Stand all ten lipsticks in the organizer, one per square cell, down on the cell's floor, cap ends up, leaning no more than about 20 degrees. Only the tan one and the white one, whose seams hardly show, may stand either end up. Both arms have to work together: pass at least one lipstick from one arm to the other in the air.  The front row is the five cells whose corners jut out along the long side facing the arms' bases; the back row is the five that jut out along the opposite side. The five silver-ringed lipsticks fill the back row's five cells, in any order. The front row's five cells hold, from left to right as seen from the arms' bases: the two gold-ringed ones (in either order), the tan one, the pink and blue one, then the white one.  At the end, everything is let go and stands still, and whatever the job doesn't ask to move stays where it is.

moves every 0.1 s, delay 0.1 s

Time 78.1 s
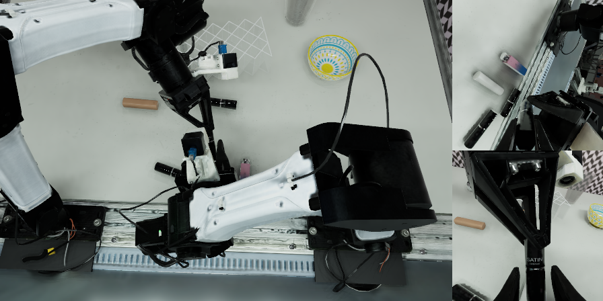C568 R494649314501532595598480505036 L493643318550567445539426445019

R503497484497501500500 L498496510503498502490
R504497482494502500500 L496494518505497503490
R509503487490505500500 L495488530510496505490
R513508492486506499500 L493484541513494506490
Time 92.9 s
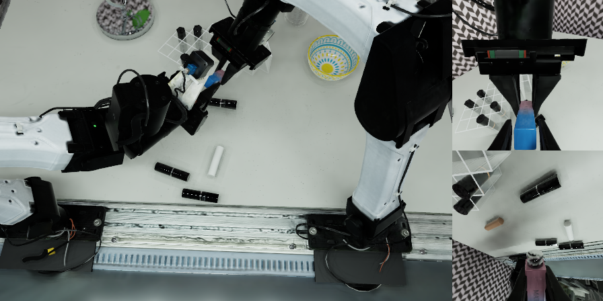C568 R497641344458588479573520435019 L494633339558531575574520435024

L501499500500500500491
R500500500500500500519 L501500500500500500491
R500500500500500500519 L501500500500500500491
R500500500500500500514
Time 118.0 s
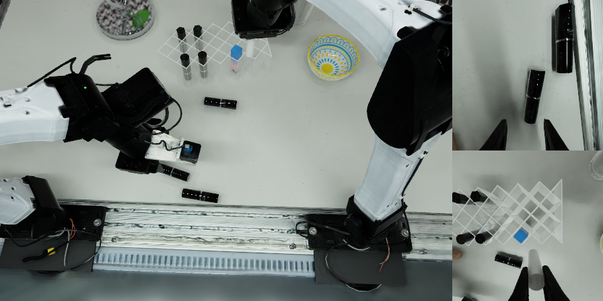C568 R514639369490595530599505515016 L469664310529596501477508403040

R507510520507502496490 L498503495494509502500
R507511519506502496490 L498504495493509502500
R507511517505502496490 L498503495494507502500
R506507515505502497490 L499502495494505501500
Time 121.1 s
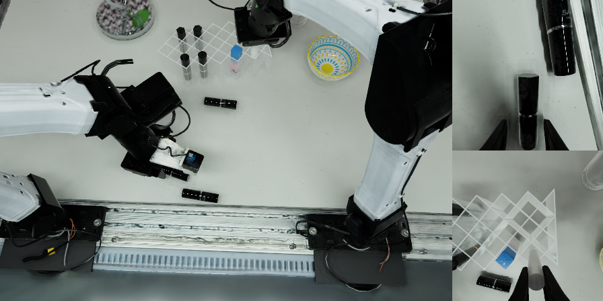C568 R517649375496593537599499514016 L469673310525596491465500406040

R498504500 L497507497
R498503500 L497507497
R498501500 L496507496
L497506497
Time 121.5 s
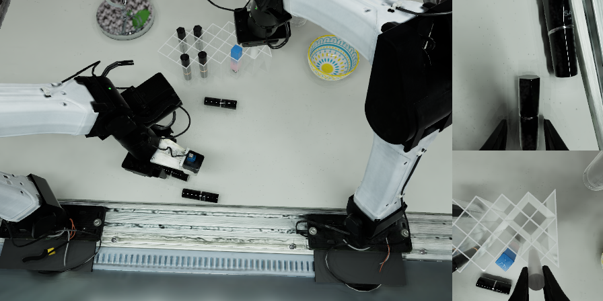C568 R517649375495593538599499514016 L469673310526596491465501406040

L498503499
hold
hold
hold
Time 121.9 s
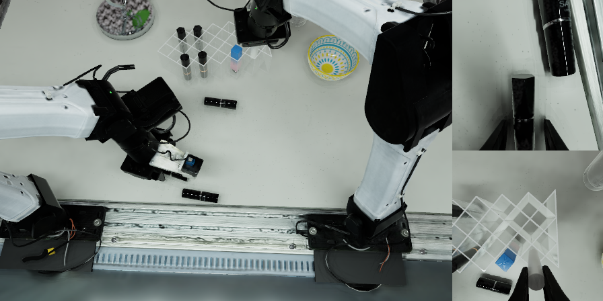C568 R517649375495593538599499514016 L469674309524597492464501407040

hold
hold
R500503500 L500500500500500500488
R500506500 L500500500500500500488
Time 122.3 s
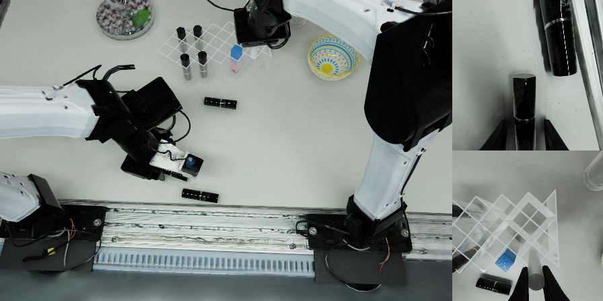C568 R517650375495593538599499514016 L469674309524597492464501407040

R499510500 L500500500500500500474
R499514499499500501490 L500500500500500500480
R498516500 L500500500500500500490
R498516500 L501500500500500500491
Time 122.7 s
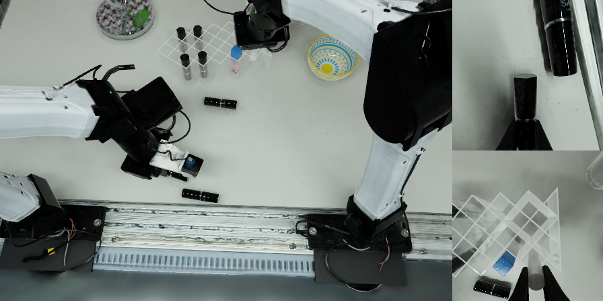C568 R517652375495593537599499514016 L469674309524597492464501407019

R497514500499499501490 L500494500500500500491
R497511501 L500488501500499500491
R498507501 L502480506499498497490
R498505500 L503473512499498495490
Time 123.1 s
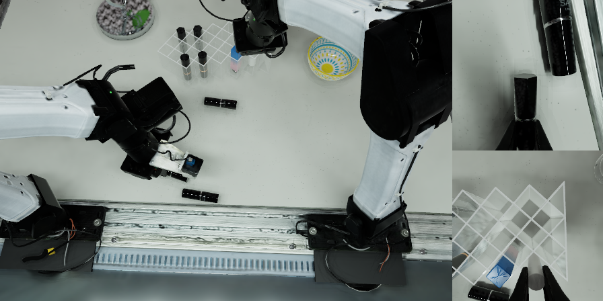C568 R516657375495593537599500514016 L468674309523597492464501407019

R499503499499500501514 L508468522499497489490
R499502498499500501512 L510468528498496485490
R500495498499500501509 L512469532497496481490
R500488497 L515470535497497478490
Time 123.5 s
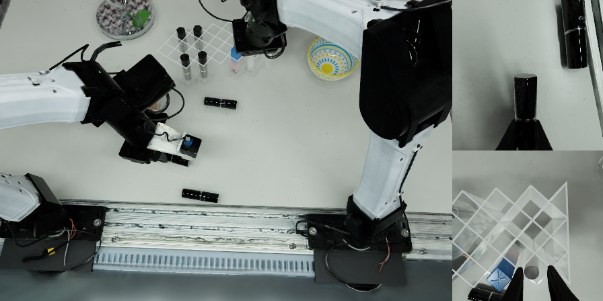C568 R516657375494593537599500514028 L469668316531595493470502405019

R499477497499499502500 L518471538497498476490
R498467497500499503500 L521472539497499475490
R497468498501499503500 L519477528499501480490
R494466495502497506507 L520475529500500479490
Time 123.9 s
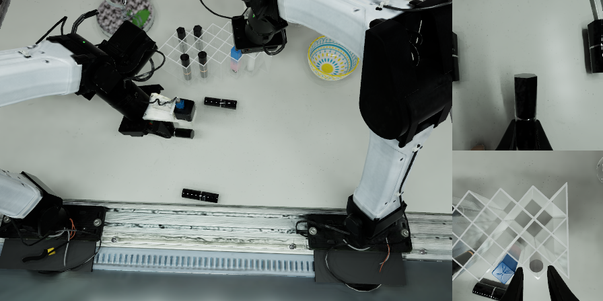C568 R515654375494593536599501515028 L472662327547588491478502403019

R492463491503495510507 L519473533499499477490
R492465492503495509500 L516477530499499481490
R487463491505493514509 L516475534500498479490
R483467488505490517509 L518472535500498477490
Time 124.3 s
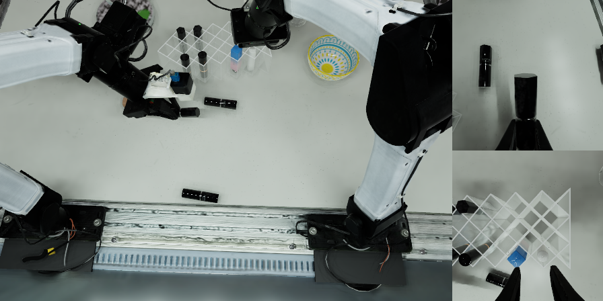C568 R513648374487592536598507518036 L475659335560579491482502402019

R486474489504491514505 L516474529500498480490
R482472489505490517506 L515472535500497479490
R478470490506489520506 L517470536500497477490
R483474492505491516500 L514474531500497481490
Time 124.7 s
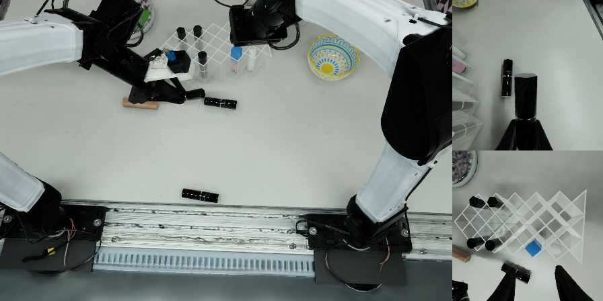C568 R509644371472589537595519525046 L479655344572569491486503401019

R480469491507490518500 L513472534499496479490
R477466491508489521500 L514469536499496477490
R475465487508487523500 L515467544499495475490
R474463488508487524500 L514467544499495476490
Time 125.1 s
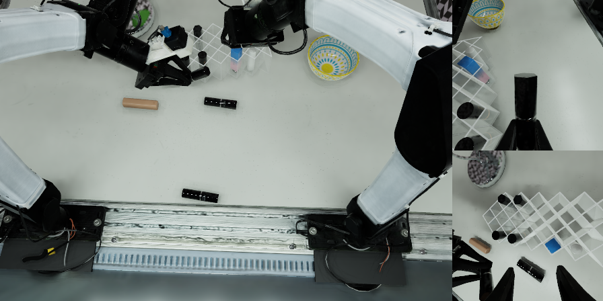C568 R504640367456582536588533533047 L482652353582557494491501400019

R478467492507490519500 L511470532500497480490
R480471493507491517500 L510470527501498482490
R481474494506492516500 L508472525501498484490
R485477494505494513500 L506476522501499487490
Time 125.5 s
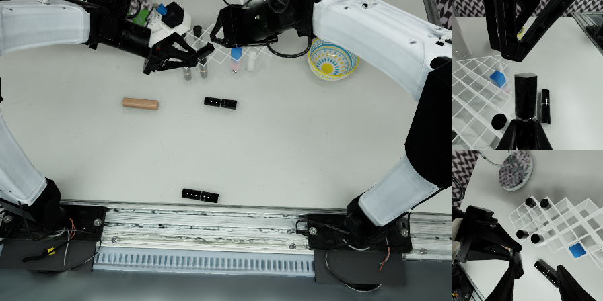C568 R499636365442574535580544541047 L485649361589545496496500400019

R485481497505496510500 L503480517502499490490
R486484500505497507500 L501482511502500492490
R489487500504498506500 L501484508502501494490
R489490500503498505500 L500486507502501495490
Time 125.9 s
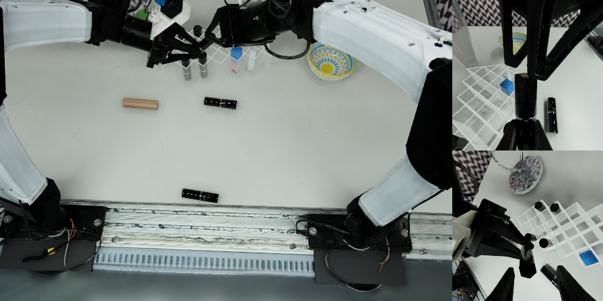C568 R496635366436568535575548545047 L487646364592538498498499400019

R488494500502498504500 L499487507502501495490
R487497500501498503500 L499490506502500496490
R488499500501498503500 L500493504
R489499500501499503500 L501497501
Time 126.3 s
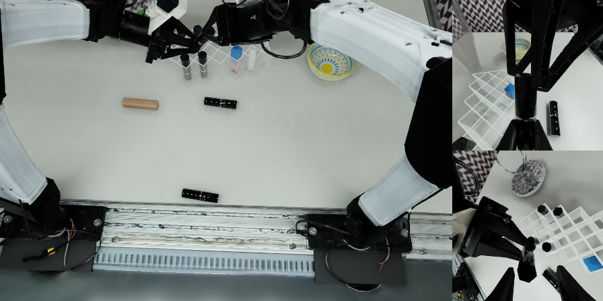C568 R494635366435567535575549546047 L487643366594534498498500400019

R489496502502499503500
R490496501502499503500
R492497500
R494495500
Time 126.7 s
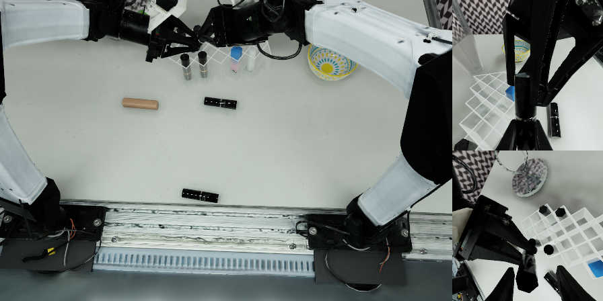C568 R493636367434567535574549546047 L487643366594533498498500400019

R495494499
R495494499
R495495499
R496495499
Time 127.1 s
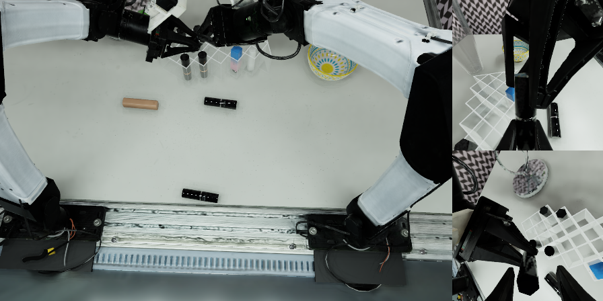C568 R492636367434566535574549546047 L487642366594533498498500400019

R497496499
R498497499
R499497499
R500498499
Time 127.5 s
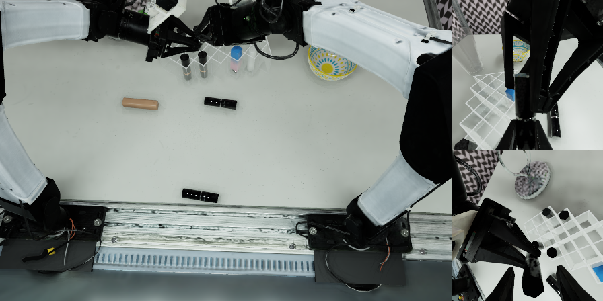C568 R491635367433565536573550547047 L487642366594533498498500400019

hold
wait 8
R500499500500500500461
R500500501500500500461 L500500501501500500490
R500500501500500500480
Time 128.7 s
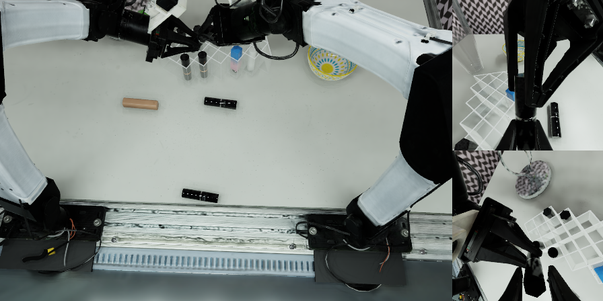C568 R491635367433565535573550547024 L487643366594534498498500400019

R501500501500500500491
R501500501500500500491 L500500500501501500518
R501500501500501500491 L500500500501500500518
L500500500501500500514
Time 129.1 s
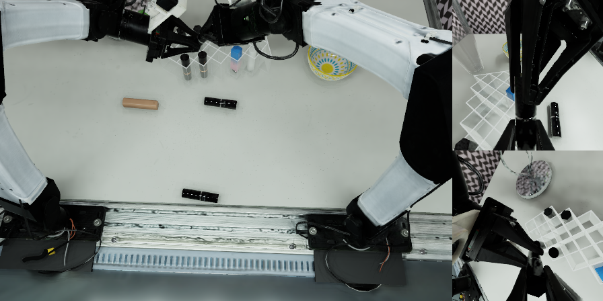C568 R491635367432565535573550547019 L487643366594534498498500400022

hold
hold
hold
L495498500
L489497499
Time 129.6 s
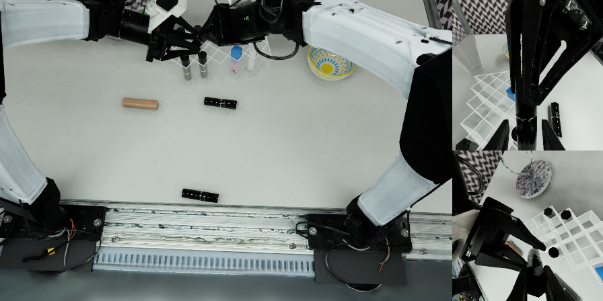C568 R491635367432565535573550547019 L487643366594534498498501400035

R504500504501500498490 L482496498500501502500
R506500507501500496490 L477494496500501504500
R509500511501500493490 L477494492500502509500
R511499515501500491490 L479497487500503513500
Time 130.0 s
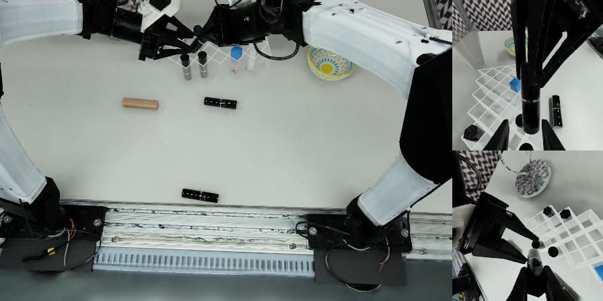C568 R491635366433565535573550547019 L483643367593536499499502400035

R514501522501500487490 L485503481500503519500
R517508525499500484490 L488509478500503523500
R521515526498499480490 L492514476499503525500
R525517526497499477490 L497517477499503527500
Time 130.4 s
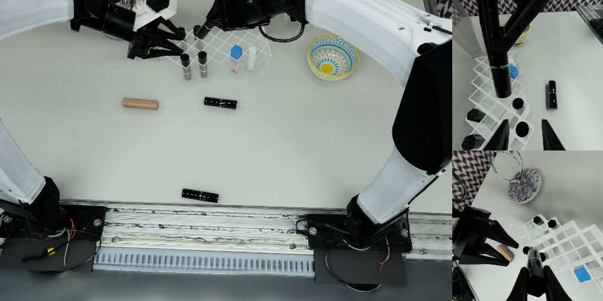C568 R495632373439570538578542547019 L478644365586551499496504400035

R527517526497499476490 L502519477498503527500
R528517525497499475490 L504520479499502528500
R529518524496499474490 L508521481499501528500
R529520522495499474490 L511522483499500528500
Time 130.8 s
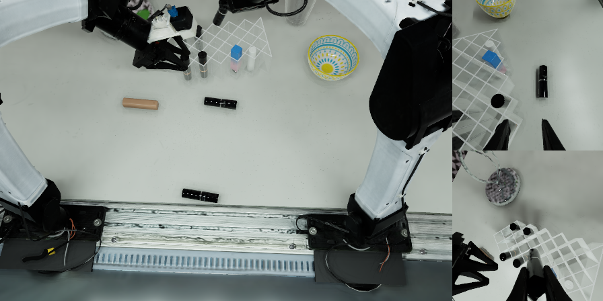C568 R502632383454580539584527547019 L480649359570571496489505401035

R528522520495499476490 L515525484499498528500
R527524516494499477490 L517530485497497528500
R522522508494499482490 L509528489496496522500
R517522505495499486490 L506525492497495519500
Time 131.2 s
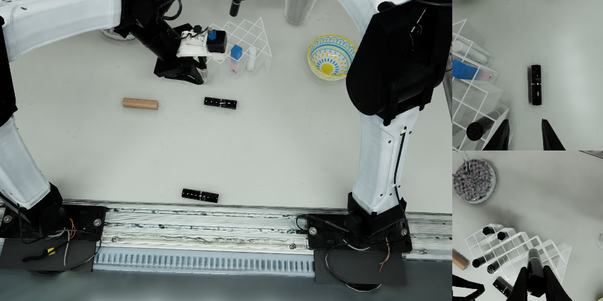C568 R508634391469587538588511546019 L489655354552585496484506402035

R514521501495498488490 L504520493497495517500
R511519504496498490490 L507517494498496515500
R510518506497499491490 L509516492498497513500
R508517504497499493490 L503513492497497511500
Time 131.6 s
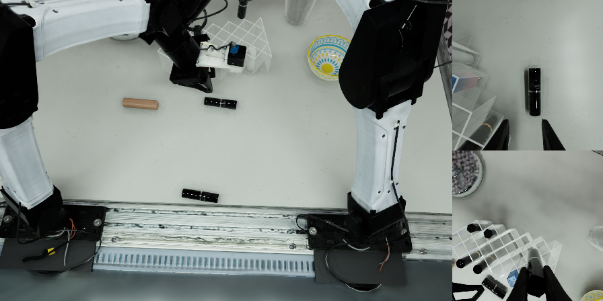C568 R511636392476590536588505547019 L493660353540592498484505401035

R507516503497499494490 L500511494497496510500
R505516502497499495490 L500510495497497509500
R505517503497499495490 L502510494497497508500
R505518503497500495490 L502511492497498508500
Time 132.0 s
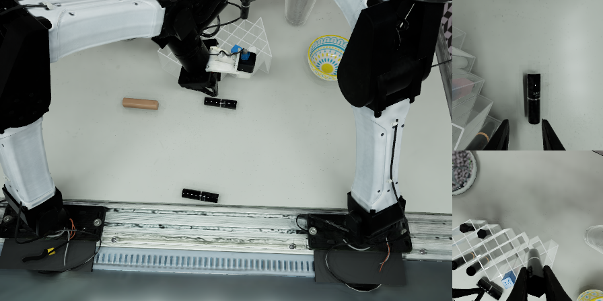C568 R512637393478591536588502547019 L495662352534594499484505401035

R504520503497499496490 L502511492497498508500
R504520503497499496490 L501510492497498508500
R504519503497499496490 L500508493497498507500
R504519502496500496490 L497507494497498506500
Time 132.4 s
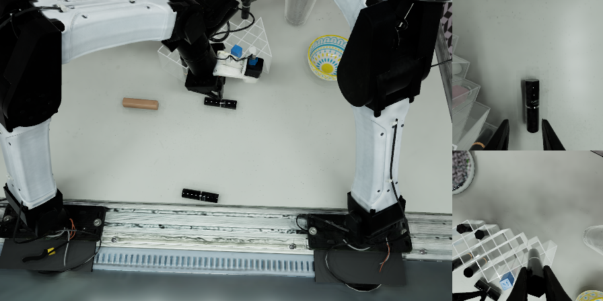C568 R512638394479591537588502547019 L497663351530595499484504401035

R503519501496500496490 L495506495497498505500
R503519501496499496490 L495505495497498504500
R503517501496499496490 L496505495497498504500
R503514501497499497490 L496505495496498504500
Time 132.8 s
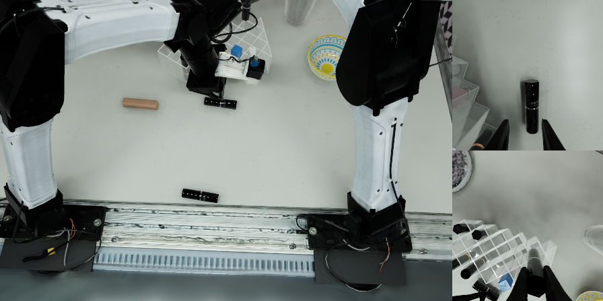C568 R512640394480591535588501547019 L497664351529596499484504401035

R502507500 L497505495497498503500
L497503496498499502500
R500496499 L498501497
R500496499 L499501498
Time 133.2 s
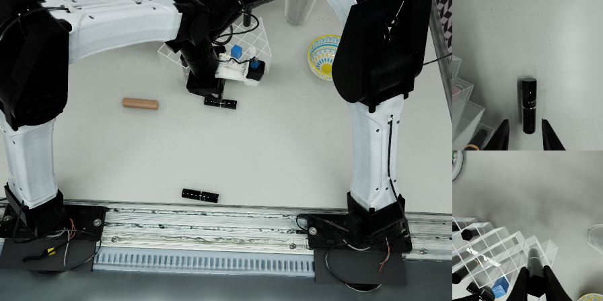C568 R513644394482593533588500547019 L497665350526596498486501401035

R500496500
R499496500
R499496500
R500496500
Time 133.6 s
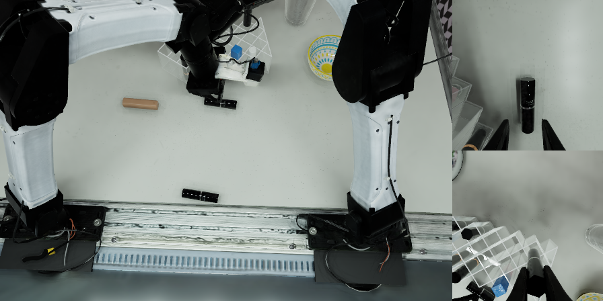C568 R513644394482593533588500547019 L496665350526597497486501401035

R500498500
R500498500
R500497500
R500500500 L500503499
R500502500 L501505499
R500504500 L501509498
R500506499 L502512498
R500509499 L503515498500501499500
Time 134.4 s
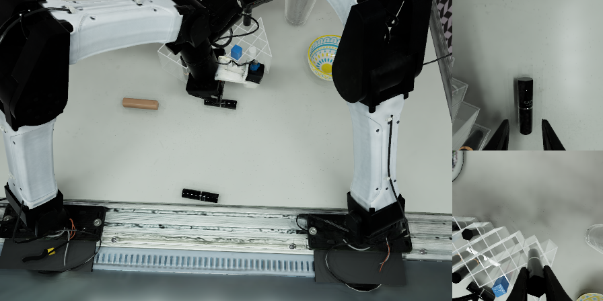C568 R513644394482593533588500547019 L496666349525597497485500401035

R500509499 L504515500
R500505501 L504514501
R499504501 L504513501
R499505501 L504512501
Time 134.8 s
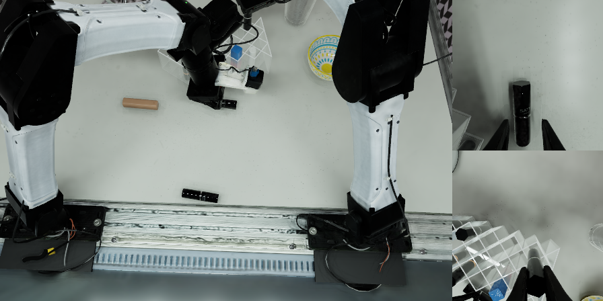C568 R513647394483593532588500547019 L496670349525597496485500401035

R499506500 L504510501
R499506501 L503510501
R499505501 L503510501
R499504501 L503508500
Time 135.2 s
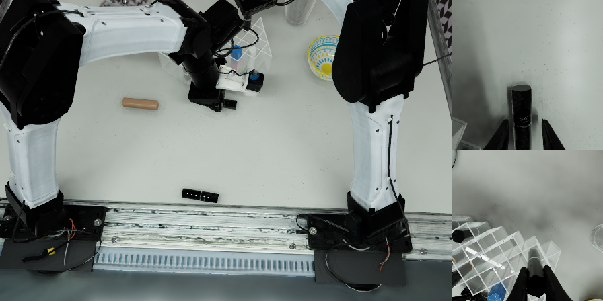C568 R513648394483593532588500547019 L497672349525597497485501401035

R500503500 L502506500
L502504500
R500502499 L501504500
L501504500
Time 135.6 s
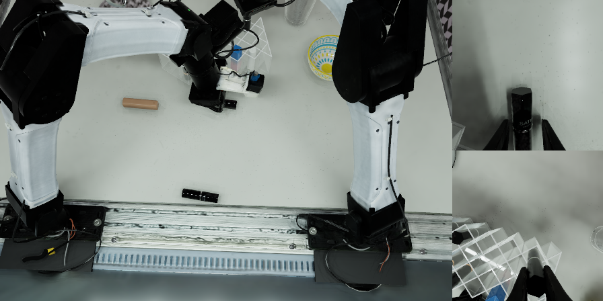C568 R513649394482593533588500547019 L497673349526597497485501401035

L501504500
L501503500
R499497500 L501502500
R499495501
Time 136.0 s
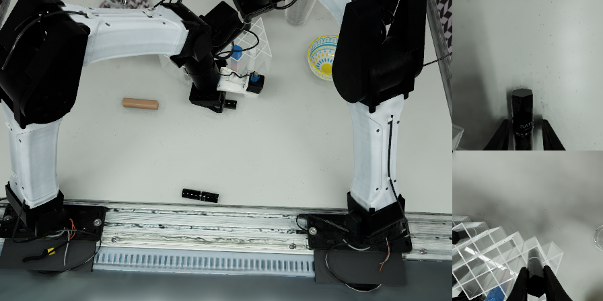C568 R513650394483593532588500547019 L497674349526597497485501401035

R500496501
hold
hold
hold
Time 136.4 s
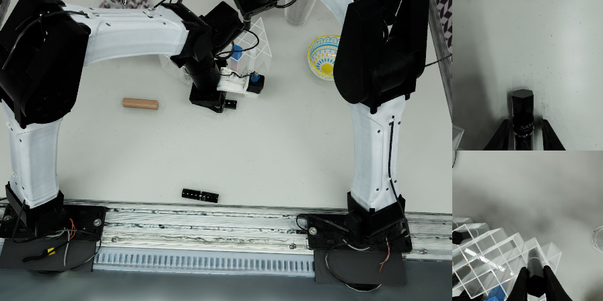C568 R513649394482593533588500547019 L497674349526597497485501401035

hold
R500503500 L500500500500500500494
R500506500 L500500502500500500494
R500511500 L500500502500500500475
R499515499 L500500502500500500479
R499516500501500500490 L501498503500500500489
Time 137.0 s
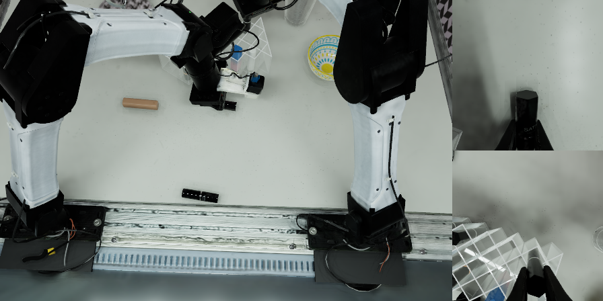C568 R513650394482593533588500547019 L497674349526597497485501401020

R499516501 L501498503501500500490
R499512502 L501493503501500499490
R499509503 L500487503501500499490
R499505503 L497479504500500497490
